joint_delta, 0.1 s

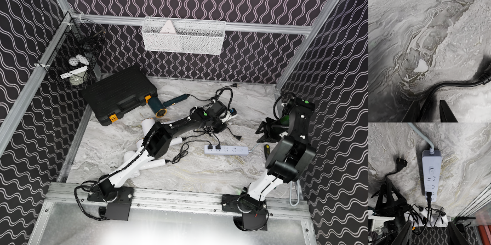R joints -24 100 87 -90 -24 61, 271 -353 171, -1 45 -89, -100 -1 1, 42. L joints -50 158 141 -35 10 10, 403 -223 25, 26 -57 -78, -90 -44 2, 26. Camera -163 -30 988, 51 2 -86, 7 -100 1

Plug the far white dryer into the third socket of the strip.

R500500500500500500499 L498539540506495491499
